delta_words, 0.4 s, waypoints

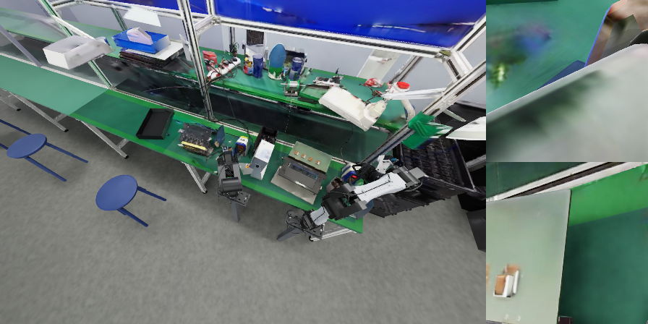R 580 680 381, -6 65 76, 77 52 -37, 60. L -123 928 621, -19 60 78, 97 0 24, 95. Camera 956, -1 84 54, 100 1 0

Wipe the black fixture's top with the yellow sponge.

R up 1 tipaway 0 L up 2 away 1 tipaway 0 close 5
